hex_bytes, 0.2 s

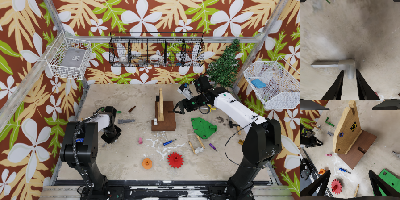R 168 687 516, -57 78 25, 74 36 57, 91. L -209 860 412, 1 100 4, 62 -3 79, 25. Camera 874, 0 77 64, 100 0 0

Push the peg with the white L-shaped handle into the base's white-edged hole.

8008008008008008000007F47FC7E78027FB802B64
